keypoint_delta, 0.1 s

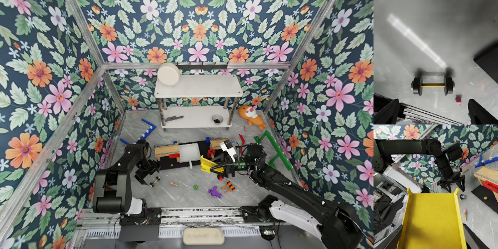R 117 652 288, -99 12 -1, 6 61 79, 68. L -192 848 306, 21 97 -15, 65 -2 76, 86. Camera 908, 0 78 63, 100 0 0

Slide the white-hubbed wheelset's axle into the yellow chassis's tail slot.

R494500506501498513495473491 L500500500503499504497500497
